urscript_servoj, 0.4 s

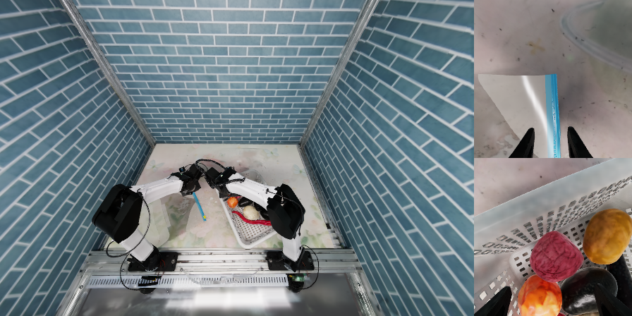R joints 50 112 88 -62 24 46, 299 -50 96, 36 -19 -91, 1 -98 21, 81. L joints -26 101 60 -33 -23 -54, 348 203 41, 40 24 -89, 51 -86 -1, 35. Camera -57 -61 801, 64 -1 -77, -1 -100 1
servoj([0.8788, 1.9476, 1.5415, -1.0754, 0.4221, 0.8094]) # right
rq_move(34) # right
servoj([-0.4564, 1.7668, 1.0457, -0.5795, -0.4043, -0.9384]) # left
rq_move(160) # left

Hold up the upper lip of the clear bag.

servoj([0.8788, 1.9492, 1.5439, -1.0782, 0.4221, 0.8094]) # right
rq_move(35) # right
servoj([-0.4613, 1.7927, 1.0456, -0.5657, -0.4072, -0.9455]) # left
rq_move(161) # left
